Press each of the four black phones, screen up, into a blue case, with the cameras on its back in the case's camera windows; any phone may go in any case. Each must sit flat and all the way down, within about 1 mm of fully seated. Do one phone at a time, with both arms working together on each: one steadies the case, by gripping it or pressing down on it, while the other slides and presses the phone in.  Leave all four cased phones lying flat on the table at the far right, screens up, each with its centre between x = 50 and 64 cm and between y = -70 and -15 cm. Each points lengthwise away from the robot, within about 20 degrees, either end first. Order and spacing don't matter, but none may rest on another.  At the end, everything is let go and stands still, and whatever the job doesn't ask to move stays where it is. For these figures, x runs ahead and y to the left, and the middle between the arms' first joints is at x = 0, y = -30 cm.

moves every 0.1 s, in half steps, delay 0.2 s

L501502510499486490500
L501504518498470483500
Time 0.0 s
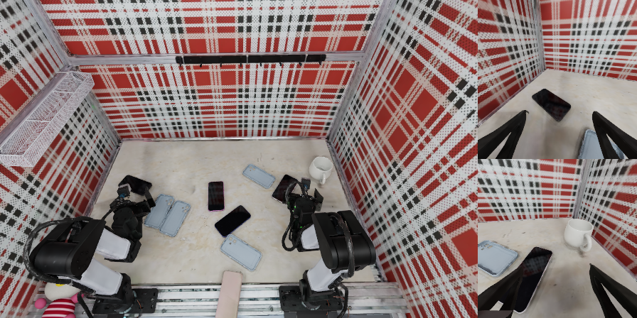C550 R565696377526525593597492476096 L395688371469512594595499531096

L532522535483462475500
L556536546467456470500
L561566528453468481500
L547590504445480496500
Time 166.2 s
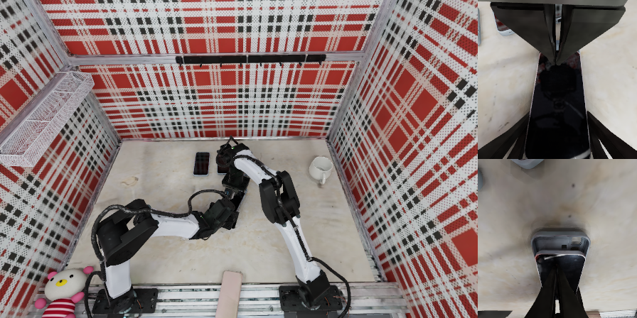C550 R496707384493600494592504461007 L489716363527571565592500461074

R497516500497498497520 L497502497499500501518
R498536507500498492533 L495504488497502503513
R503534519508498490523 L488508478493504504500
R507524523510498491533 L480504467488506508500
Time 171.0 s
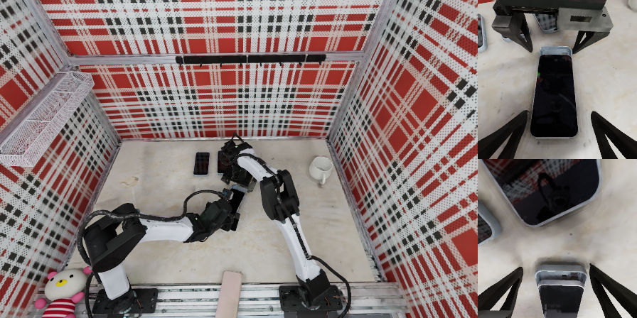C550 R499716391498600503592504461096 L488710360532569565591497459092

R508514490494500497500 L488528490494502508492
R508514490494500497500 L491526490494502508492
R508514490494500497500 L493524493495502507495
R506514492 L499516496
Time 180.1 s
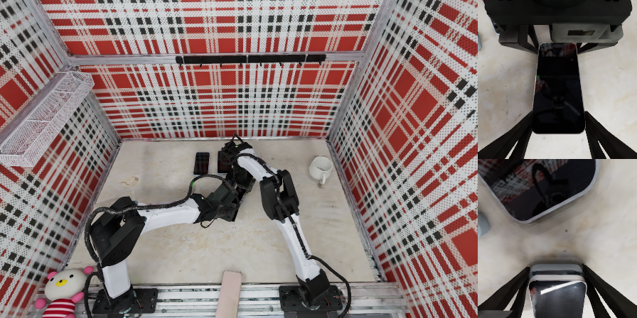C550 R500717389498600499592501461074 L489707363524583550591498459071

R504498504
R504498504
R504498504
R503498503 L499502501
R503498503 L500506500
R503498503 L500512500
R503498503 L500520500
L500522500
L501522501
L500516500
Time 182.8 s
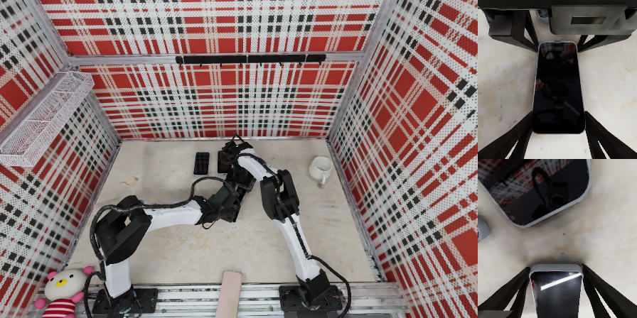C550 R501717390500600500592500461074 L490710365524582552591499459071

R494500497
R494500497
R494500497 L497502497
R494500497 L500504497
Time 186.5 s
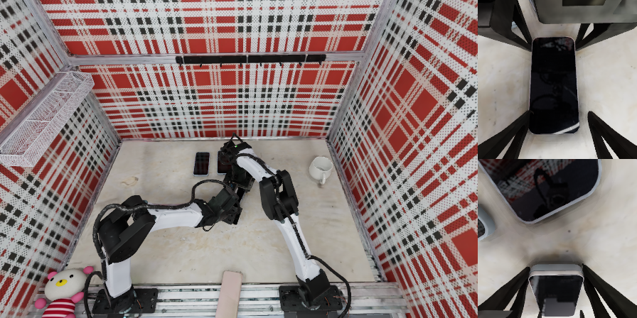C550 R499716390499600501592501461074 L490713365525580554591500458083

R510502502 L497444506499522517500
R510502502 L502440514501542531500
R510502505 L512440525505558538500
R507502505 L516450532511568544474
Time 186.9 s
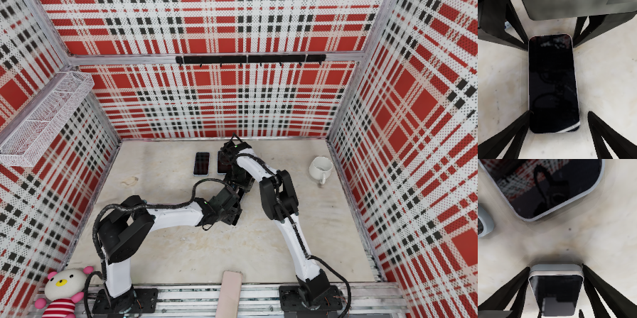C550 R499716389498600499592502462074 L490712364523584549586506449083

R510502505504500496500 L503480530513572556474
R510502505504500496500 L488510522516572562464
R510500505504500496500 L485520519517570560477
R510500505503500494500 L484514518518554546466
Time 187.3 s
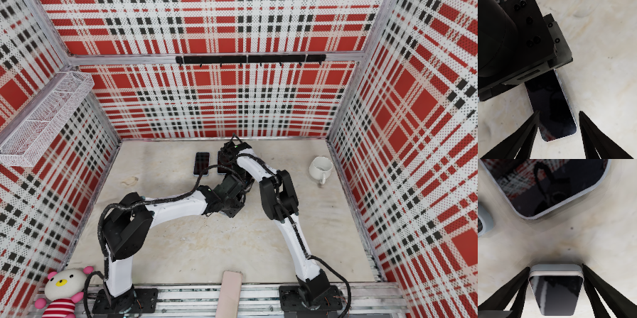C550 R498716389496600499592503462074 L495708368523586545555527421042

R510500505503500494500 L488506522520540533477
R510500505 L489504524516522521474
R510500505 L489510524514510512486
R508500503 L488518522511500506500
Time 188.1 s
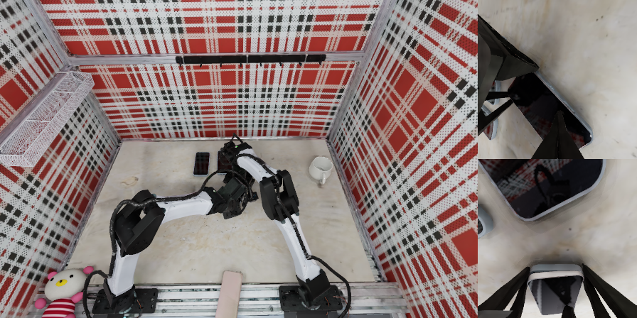C550 R499716389497600500592503461074 L496713369523586546529539413000

R504500502 L469562507499492511500
L464562503497492514500
L458562495494492517500
L454562491492492518500
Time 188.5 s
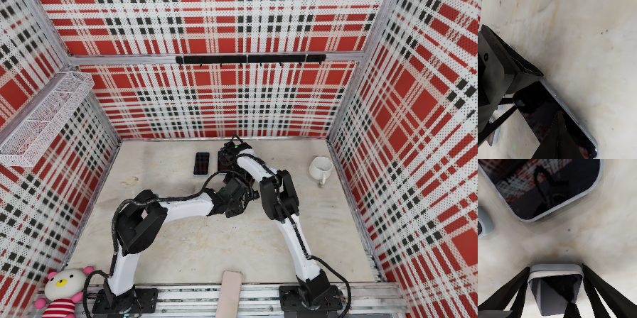C550 R499717389498600500592502461074 L499713372527582550530542415000

L452562489491492519500
L450562489489492521500
L450562486489492521500
L450562486489492521500
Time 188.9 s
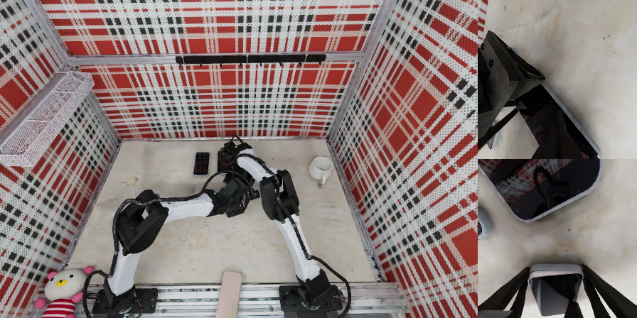C550 R499717389498600500592502461074 L500713373528581551531543415000

L450562486489492521500
L455520492489492521500
L459480497491492519500
L458464495491492519500
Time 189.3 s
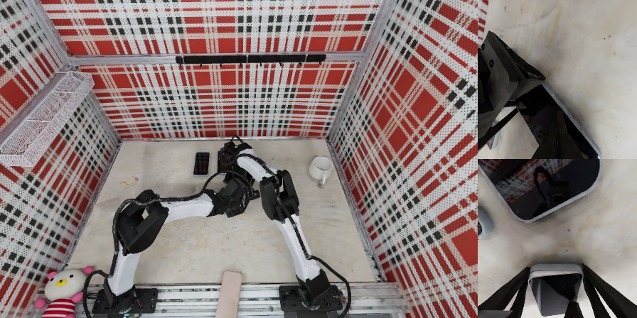C550 R499717389498600501592502461074 L499713372527582551531543415000

L460450498494492517500
R496500498 L466458507502492509500
R494500497 L467466517510492502500
R494498497 L468464524513492499500
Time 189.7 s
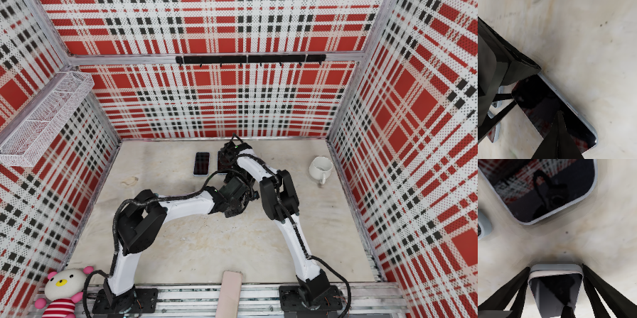C550 R500717390500600501593501462074 L497713370522586546527540412000

R494500497 L465464524513492499500
R493498498 L468464524511490501500
R494500497 L472466520511490501500
R494498497 L475466517510492502500
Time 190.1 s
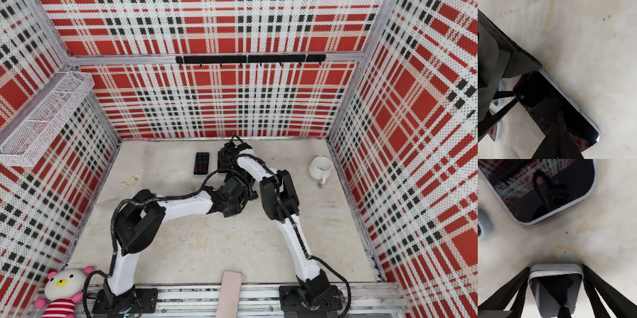C550 R500717390500600501593501462074 L495713371522585547528541413000

R494498497 L475466517510492502500
R496498498 L475466517510492502500
R496498498 L475466517508490500500
R496500498 L481468515508492500500
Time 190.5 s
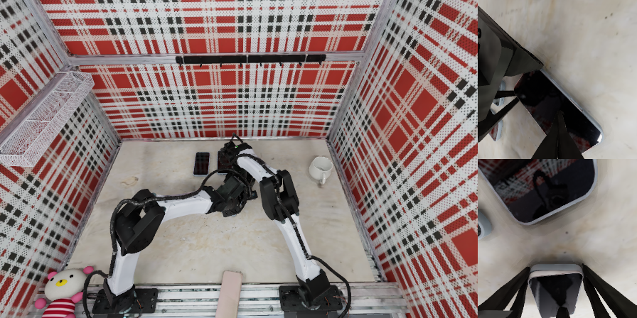C550 R500717390500600501593501462074 L495713372522585548527541413000

R496498498 L490472509507494499500
R496498498 L499482501
R496500498 L500496497
R496500498 L500504494
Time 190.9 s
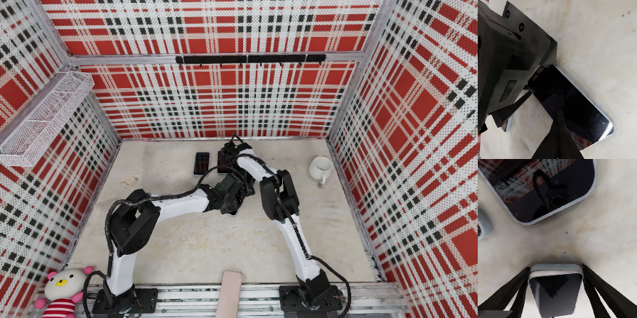C550 R500717390500600501592501462074 L492708374520583552530546416000

R496498498 L500506494
R496498498 L502504496
R496500498 L503502497
R496500498
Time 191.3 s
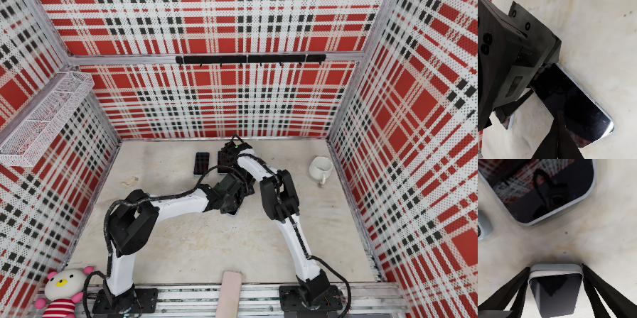C550 R500717390499600501592501462074 L492708374519583552531545416000

R496498498
L501506501
L500510503
L500520506
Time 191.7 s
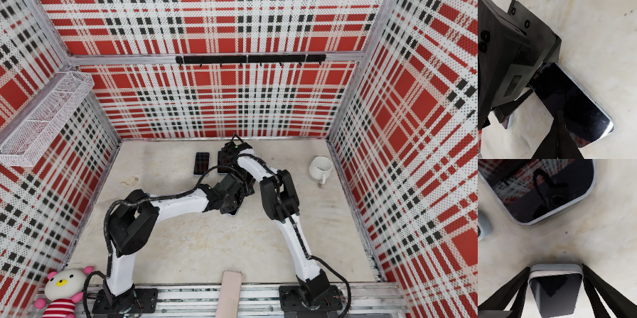C550 R500717389499600500592501461074 L491708374519583552531545416000

L500530506
L501532507
L502532509
L502536511
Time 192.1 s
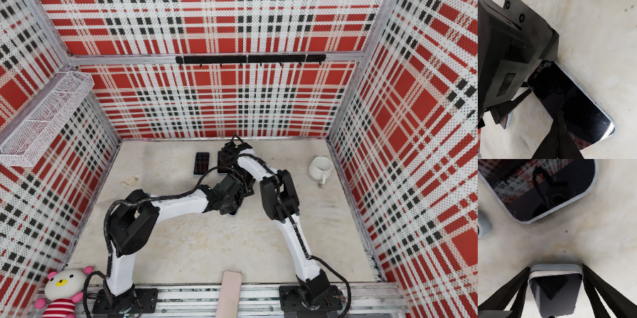C550 R500717389499600500592501461074 L491710373519583552531545416000

L502544511
L499560511
L498576510
L497578508
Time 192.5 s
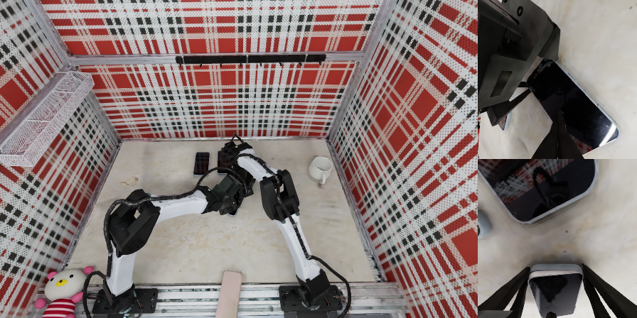C550 R500716390499600501592501461074 L491712375520582553532546417000

L495578507496504504500
L494568503494504505500
L490570495491504508500
L486570491490504509500
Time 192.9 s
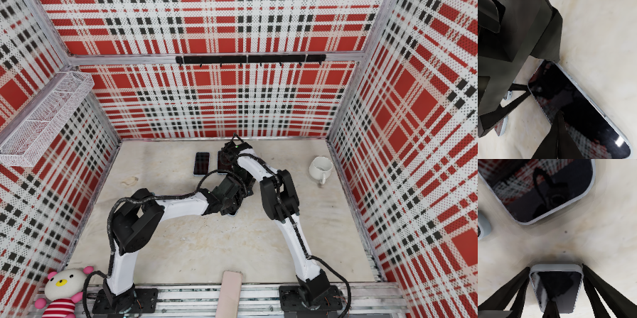C550 R500716390499600501592501461074 L492713377522580556534548419000

L485570489488504511500
L485570487488504511500
L485570487488504511500
L482568486487504512500
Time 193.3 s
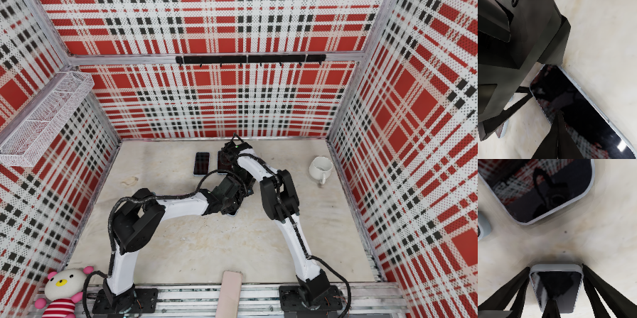C550 R500716390499600501592501461074 L493713378523578558535548420000

L480568481485504513500
L477568478484504515500
L476568476484502515500
L476568476482502513500
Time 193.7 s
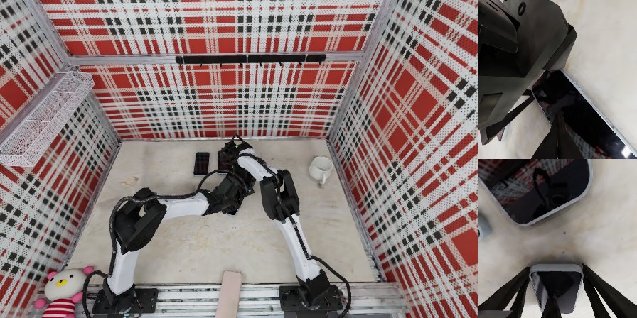C550 R500716390499600501592501460074 L493713379524577559535550420000

L476550468481502515500
L478532458481502515500
R499500501500498500523 L486482443474496504521
R499500501500498500523 L491434427468492491521
R501500499499500499514 L456412402457486485538
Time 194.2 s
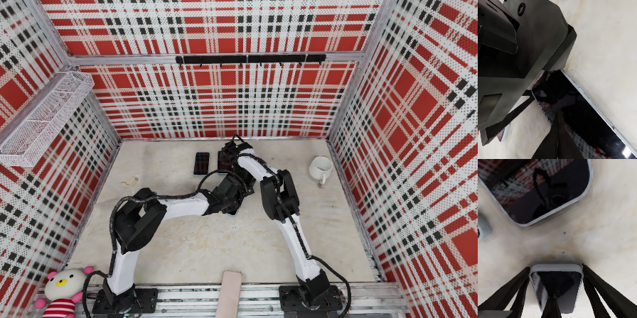C550 R499716390498600501592502461089 L492713377523579556536547419012

R508506490496502496500 L436398388456482478524
R511490485493502495500 L404394422465478464535
R512470484493502495500 L383410455469478458524
R508458503502506496500 L360442498475474455533
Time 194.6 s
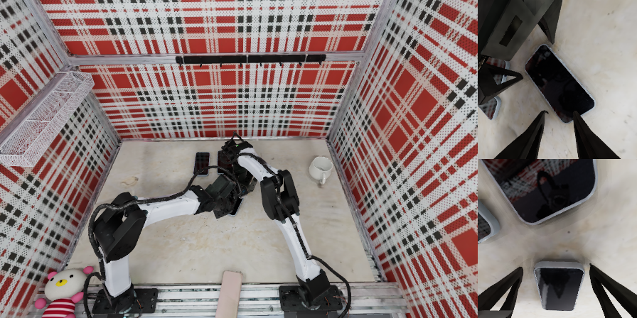C550 R499715390498600501592502462096 L483703363526587542543528414054

R505454520510508496500 L358462516478476455521
R489450518539514492500 L373470521485480460511
R476450509563522486500 L386466526495486464500
R464466454572520478500 L417462524503492473500
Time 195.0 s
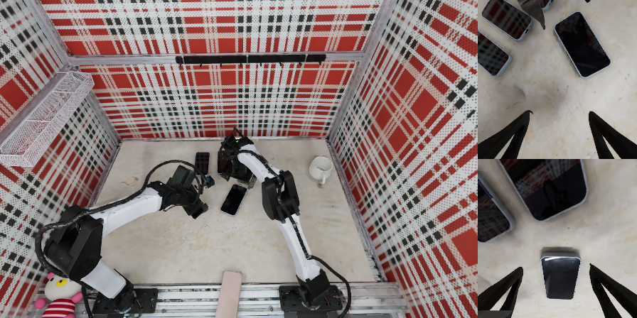C550 R499708392498600506592504461096 L454700366533588535565506424086

R447468430580516478500 L441462521505496482500
R458486424559508481500 L478462515509502489500
R478504434535504485500 L501464507509506492500
R498506480522508491500 L511464506510508493500
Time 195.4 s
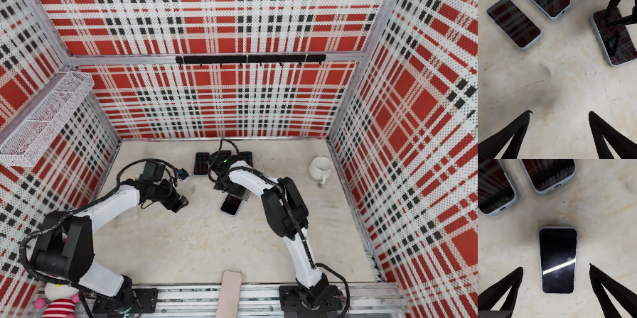C550 R491706373511595530593501464096 L439700370536586536573498432086

R520504507516512494500 L513464505510506493500
R519496518514512498500 L511464506509506495500
R516496518511510498500 L511464506510506496500
R516496515511510498500 L511464506510504496500
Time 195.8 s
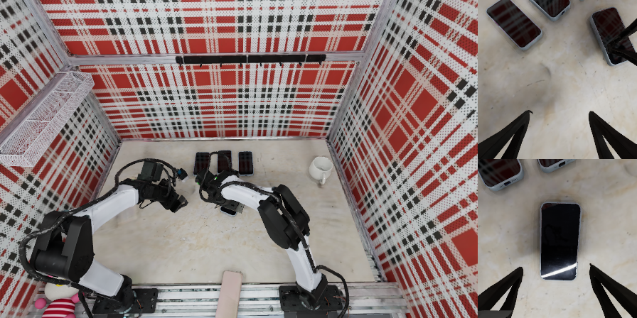C550 R489707368513593535594500465096 L440699370537586536572498430086

R516496512510510496500 L510466508510504496500
R515496511509508498500 L508470509510504496500
R511496509506506500500 L507480507506502497500
R507496505 L505488509
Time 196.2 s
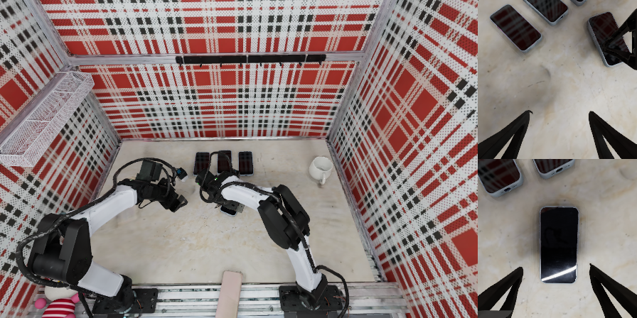C550 R491707370515591538592500462096 L440696370539584538571499429086

R503498503 L504492507
L501496504
hold
hold
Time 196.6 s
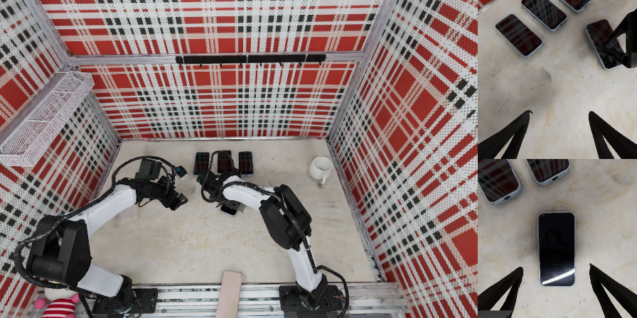C550 R491706370515591539592501460096 L440695371540583539571500429086

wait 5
R494518503501498501500
R491534508503498503500
R491550508
R492560510
R497560506499498499500
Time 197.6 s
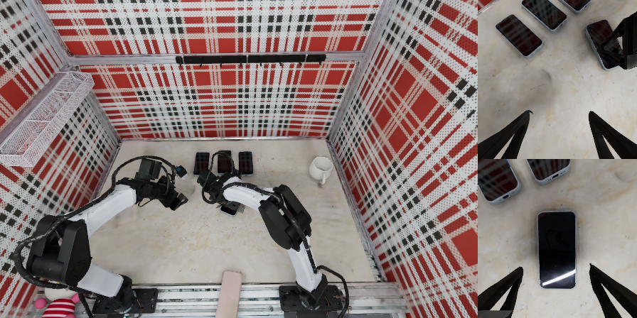C550 R491709371514591540592503460096 L440695371540583539571500429086

R500560503496498496500
R503548500495498494500
R504538499495500494500
R504530499495500494500
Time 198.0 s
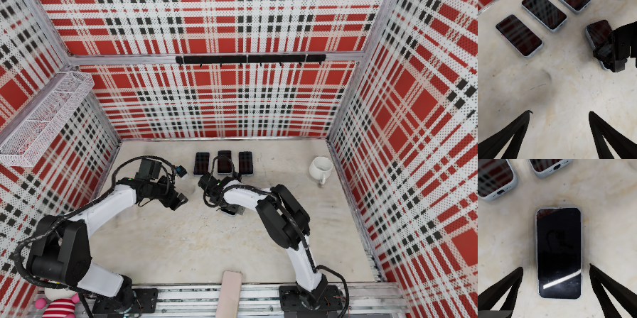C550 R491713371513590541592504461096 L440695371540583539571500429086

R504528499495500494500
R504530499495498494500
R504528499495498494500
R504524499495500494484
R503512500497500497484
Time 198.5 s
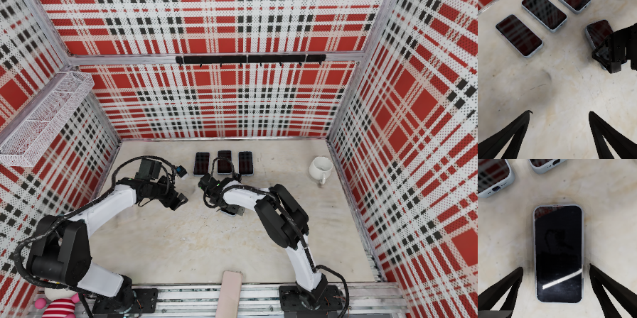C550 R491716371515591540592502461096 L440695371540583539571500429086

R500496500497500500474
R500490497497500500482
R503476494496500498489
R505462493494500497490
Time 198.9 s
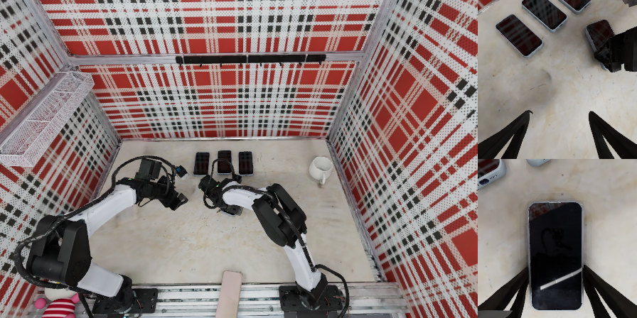C550 R492717371516591539592500461074 L440695371540583539571499429086

R499446499497500500490
R493434507504500504490
R493442507505500506490
R496452504505500506490
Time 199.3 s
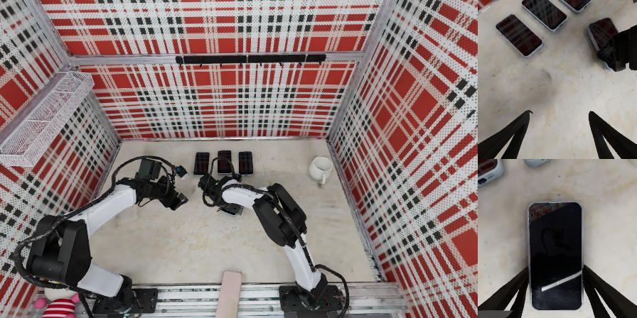C550 R492714370518591537592498461074 L440695371540583539571499429086

R496456504505500506490
R493454507507500507490
R493454507507500507490
R491454508507500507490
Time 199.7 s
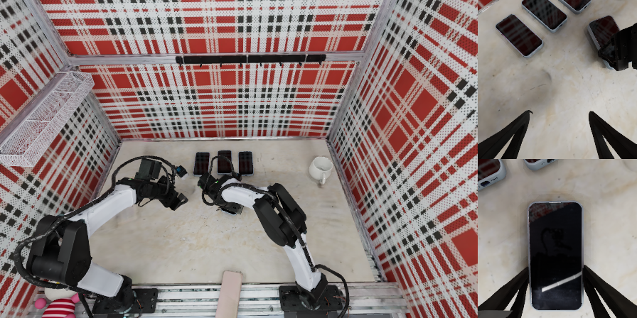C550 R493714370519591536592497461074 L440695371540583539571499429086

R491456508507500507490
R491462508507500507490
R496478504
hold
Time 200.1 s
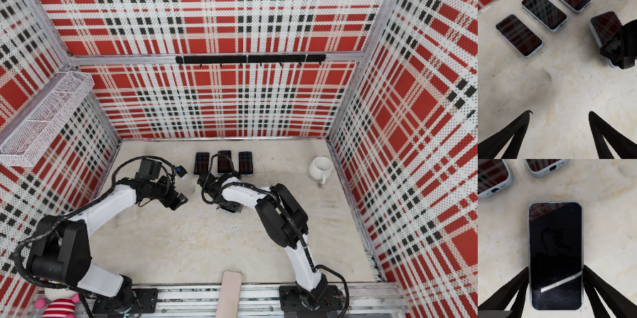C550 R491708371516591539592501461074 L440695371540583539571499429086

R501508499
R500510497
R501508499
R501508499
R501508499
R501508499
R501508499
R501508499
R501508499
R500508497
R501508499
R501508499
R501508499
R501508499
R501508499
R500506500
R500506500
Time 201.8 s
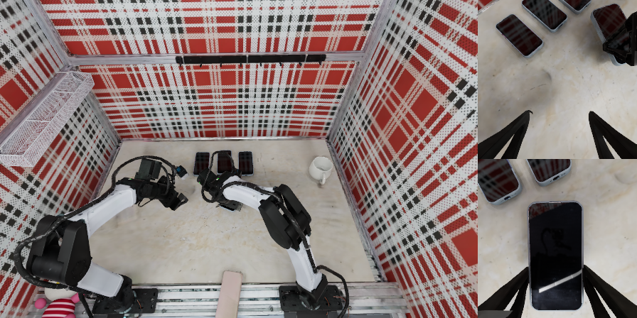C550 R491707371515591539592501461074 L440695371539583539571500429086

R500504500
hold
hold
hold
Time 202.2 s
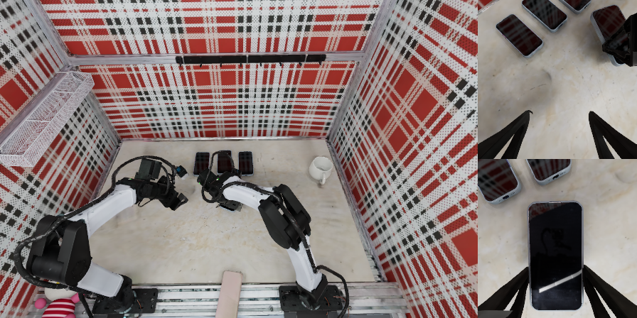C550 R491708371515591539592501461074 L440695371539583539571500429086

R501478510497492500490
R503456521497484500490
R523442563504474502490
R538434601513466505490
R565430633518460505490
R575418651522456507490
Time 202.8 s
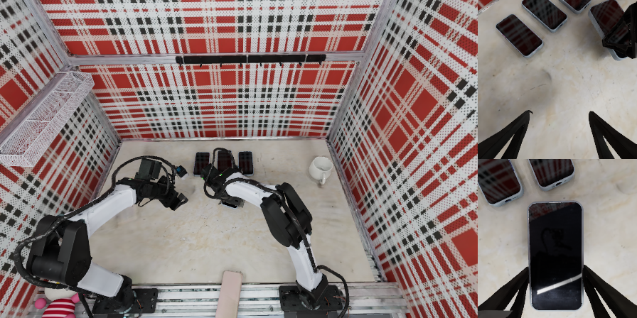C550 R496706377514592537595499468074 L440695371539583539571500429086

R581416648522450507490
R578416642520448507490
R576428631514446506490
R576444622508448506490
